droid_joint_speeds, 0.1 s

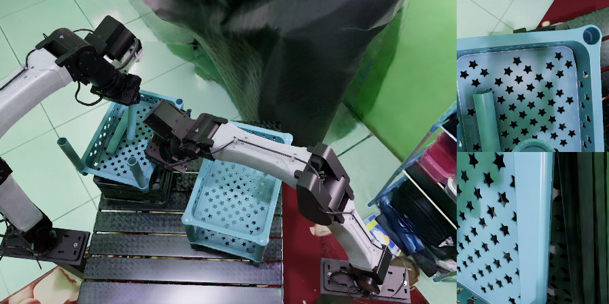R joints 68 128 115 -43 -7 80, 199 136 139, 10 57 -82, -15 -80 -58, 12. L joints -33 96 98 -73 0 -18, 313 199 227, 29 -18 -94, -27 -96 10, 21. Camera -216 -87 984, 48 5 -88, 11 -99 0

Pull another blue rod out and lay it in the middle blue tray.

[0.00, 0.00, 0.00, 0.00, 0.00, 0.00, 1.00, 0.00, 0.00, -0.17, -0.06, -0.02, -0.12, 0.82]
